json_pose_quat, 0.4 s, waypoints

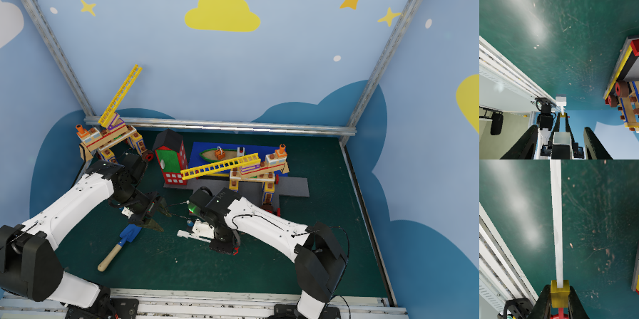R 173 -54 117, -2 -3 -100, 97 -24 -1, 15. L 222 141 159, -16 -58 -80, 97 -24 -2, 46. Camera -115 -76 901, 62 -1 -78, 3 -100 3
{"right": {"position": [0.173, -0.054, 0.117], "rotation": [0.008, 0.786, 0.618, -0.017], "gripper": 0.015}, "left": {"position": [0.222, 0.141, 0.159], "rotation": [0.188, 0.745, 0.587, -0.254], "gripper": 0.046}}

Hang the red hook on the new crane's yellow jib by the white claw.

{"right": {"gripper": 0.000}, "left": {"position": [0.213, 0.122, 0.136], "rotation": [0.197, 0.739, 0.589, -0.263]}}
